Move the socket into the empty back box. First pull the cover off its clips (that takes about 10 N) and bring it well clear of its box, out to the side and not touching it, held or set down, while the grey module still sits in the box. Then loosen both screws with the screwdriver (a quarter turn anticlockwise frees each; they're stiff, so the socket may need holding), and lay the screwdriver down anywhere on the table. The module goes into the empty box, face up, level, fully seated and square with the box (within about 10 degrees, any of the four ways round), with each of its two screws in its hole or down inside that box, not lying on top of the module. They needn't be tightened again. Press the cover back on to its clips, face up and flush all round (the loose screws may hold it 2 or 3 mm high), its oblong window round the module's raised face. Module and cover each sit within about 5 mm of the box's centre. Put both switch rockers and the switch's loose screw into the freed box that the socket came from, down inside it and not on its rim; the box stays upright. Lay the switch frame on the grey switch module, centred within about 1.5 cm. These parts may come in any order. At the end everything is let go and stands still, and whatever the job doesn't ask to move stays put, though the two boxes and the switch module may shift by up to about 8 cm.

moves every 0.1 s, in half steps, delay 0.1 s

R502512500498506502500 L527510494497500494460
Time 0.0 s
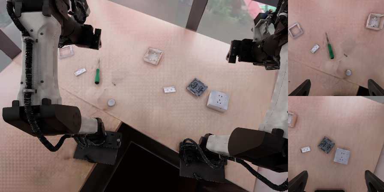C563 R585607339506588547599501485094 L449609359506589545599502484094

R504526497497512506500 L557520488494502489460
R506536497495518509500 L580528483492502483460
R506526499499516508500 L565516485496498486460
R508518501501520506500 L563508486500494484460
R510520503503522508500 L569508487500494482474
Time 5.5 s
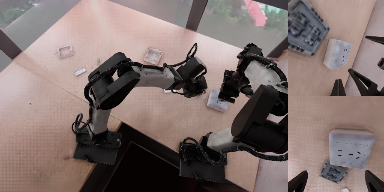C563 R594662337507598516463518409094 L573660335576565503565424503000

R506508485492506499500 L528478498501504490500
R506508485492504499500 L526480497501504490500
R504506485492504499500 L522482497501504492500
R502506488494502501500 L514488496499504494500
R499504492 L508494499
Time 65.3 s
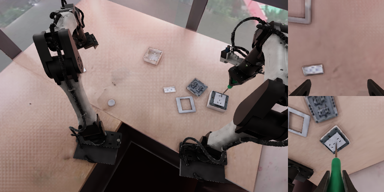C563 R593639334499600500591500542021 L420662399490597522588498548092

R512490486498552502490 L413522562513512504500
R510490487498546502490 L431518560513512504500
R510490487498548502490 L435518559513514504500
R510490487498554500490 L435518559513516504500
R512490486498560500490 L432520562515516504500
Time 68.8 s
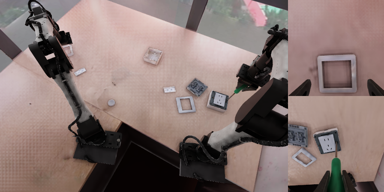C563 R601643330500600500583500444021 L381673419486592536594501533093

hold
R498500500
R496500503
R496506503498498500490
R497510504496498503490
R497516504494498503490
R499518504493498505490
R499518504493498505490
R499518506493498505490
R499518506492498503490
R499516504492498503490
R499516504494498503490
R499516504495498505490
R499514504495498505490
R499510504
R498506502
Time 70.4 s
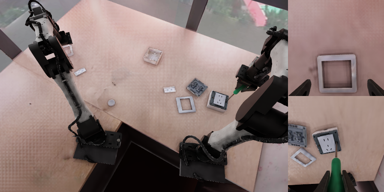C563 R601644330499600498583500444021 L381673419486592536594501533093

R500506502
R500506502
R500504502
R500506502
R500504502
R500506502
R500504502
R500504502
R500504502
R500506502
R500508502
R500508502498452502490
R500508502499406504490
R498508500501366506490
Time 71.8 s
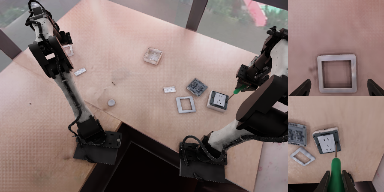C563 R601644331498600498590501456021 L381673419486592536594501533093

R498508500501344506490
R498508500501332508490
R498508500501328506490
R500508500501326506490
R500508498501324506490
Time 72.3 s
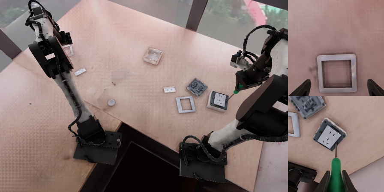C563 R601644330497600497588504546021 L381673419486592536594501533093

R500508498501322506490
R500508498501322506490
R500508500501408504490
R500508500498494500490
R498508500498564498490
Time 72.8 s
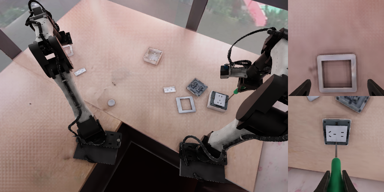C563 R601644330497600496533505594021 L381673419486592536594501533093

R498508500496600497490
R498508500498536498490
R498508498498460502490
R498506498500444502490
R498504498500454500490
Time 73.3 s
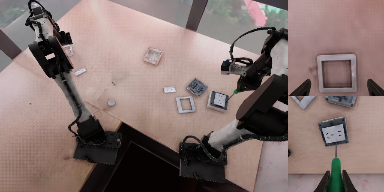C563 R601644330497600496547505588021 L381673419486592536594501533093

R497492496504474497490
R496480497509482495490
R496478497509488493490
R495474495511490492490
R496474497511492492490
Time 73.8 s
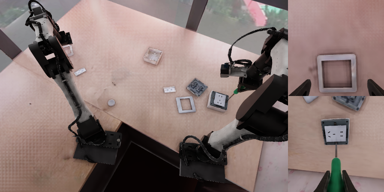C563 R601644330497600496539505592021 L381673419486592536594501533093

R495476495509494493490
R495478495507494495490
R495478495507494495490
R495478495507494495490
R495478495507494495490
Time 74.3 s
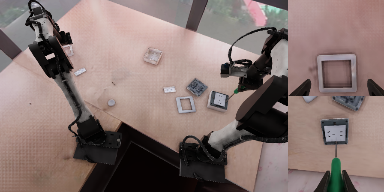C563 R601643330498600497538503592021 L381673419486592536594501533093

R495480495505496495490
R495488495
R497498496
R499502496
R499502496
